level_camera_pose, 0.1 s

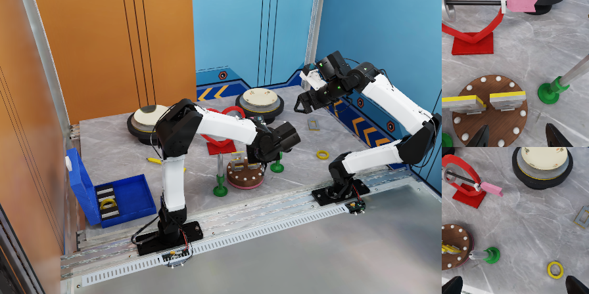R 294 654 1103, -39 72 57, 83 1 56, 94. L 131 774 997, -2 63 78, 99 -8 8, 54. Camera 920, 0 60 80, 100 0 0
R573663526461572557583501556094 L533693499498563578599492508054

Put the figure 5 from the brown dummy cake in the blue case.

L532695502495563578599494511054
